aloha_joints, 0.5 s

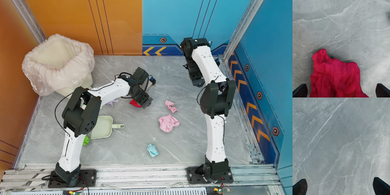R joints 9 134 133 -90 23 92, 451 -301 141, 5 -40 -91, -99 -12 -1, 91. L joints -37 125 94 -36 6 12, 392 -13 39, 24 -32 -92, -77 -64 2, 92. Camera -110 1 851, 53 -3 -85, -3 -100 2
[-0.647, 2.178, 1.636, -0.632, 0.113, 0.204, 1.00, 0.151, 2.332, 2.322, -1.570, 0.407, 1.614, 0.99]

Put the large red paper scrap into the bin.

[-0.645, 2.220, 1.615, -0.557, 0.083, 0.170, 1.00, 0.151, 2.332, 2.322, -1.570, 0.406, 1.614, 0.99]
